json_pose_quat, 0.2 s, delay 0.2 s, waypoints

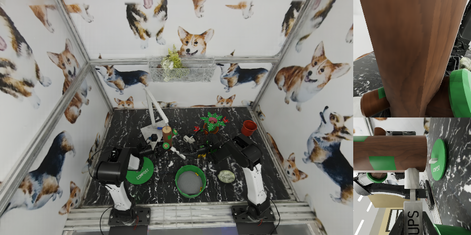R 283 39 113, -22 98 0, 2 0 -100, 23. L 335 119 134, 35 -93 -7, -93 -36 1, 50. Camera -129 70 893, 66 -1 -75, -2 -100 -1
{"right": {"position": [0.283, 0.039, 0.113], "rotation": [0.702, -0.704, -0.084, 0.072], "gripper": 0.023}, "left": {"position": [0.335, 0.119, 0.134], "rotation": [0.392, 0.604, -0.411, 0.559], "gripper": 0.050}}

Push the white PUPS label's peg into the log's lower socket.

{"right": {"position": [0.281, 0.038, 0.111], "rotation": [0.701, -0.704, -0.081, 0.076], "gripper": 0.014}, "left": {"position": [0.336, 0.120, 0.134], "rotation": [0.386, 0.604, -0.411, 0.563], "gripper": 0.039}}
